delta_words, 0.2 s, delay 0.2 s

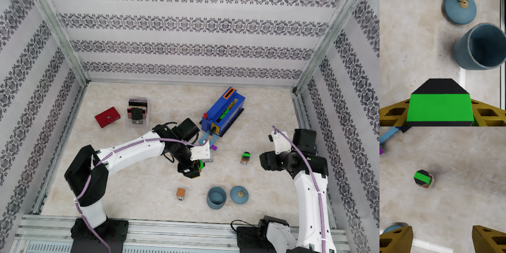R 304 771 354, -11 86 50, 98 -1 22, 50. L 34 827 331, 51 84 -18, 2 -22 -98, 34. Camera 954, 1 85 53, 100 -1 0

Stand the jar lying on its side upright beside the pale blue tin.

R right 0 close 1 L right 97 down 26 away 26 tipaway 6 cw 12 tipright 26 close 34
